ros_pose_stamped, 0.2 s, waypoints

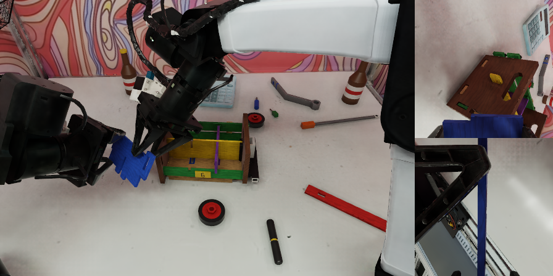R 200 80 166, -29 59 -75, 44 -62 -65, 34. L 236 155 140, 72 -31 -63, 48 -43 76, 57. Camera -127 -34 495, 74 2 -68, 0 -100 -3
right_pose: {position: {x: 0.2000, y: 0.0801, z: 0.1662}, orientation: {x: -0.897, y: -0.269, z: 0.060, w: 0.346}}
right_gripper: {position: 0.0339}
left_pose: {position: {x: 0.2363, y: 0.1547, z: 0.1400}, orientation: {x: 0.801, y: 0.413, z: 0.274, w: 0.335}}
left_gripper: {position: 0.0571}

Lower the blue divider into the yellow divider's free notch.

right_pose: {position: {x: 0.1967, y: 0.0893, z: 0.1588}, orientation: {x: -0.900, y: -0.265, z: 0.054, w: 0.341}}
right_gripper: {position: 0.0348}
left_pose: {position: {x: 0.2357, y: 0.1551, z: 0.1398}, orientation: {x: 0.800, y: 0.415, z: 0.272, w: 0.335}}
left_gripper: {position: 0.0169}
